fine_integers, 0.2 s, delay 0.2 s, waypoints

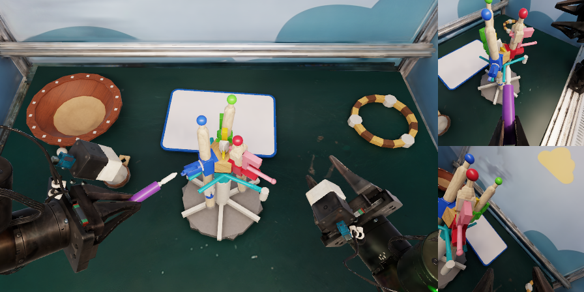R 224 -151 288, 91 40 -7, 34 -67 66, 39. L 179 129 287, 49 -71 -50, -79 -61 9, 12. Camera 4 10 703, 54 -1 -84, -1 -100 1
22438,-15140,28800,18191,11548,19899,3949,17853,12947,28676,21394,-9824,11630,1244

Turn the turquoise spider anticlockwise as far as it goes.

20446,-14124,25800,23012,9418,19569,4002,17858,13547,26676,21595,-9726,11706,0
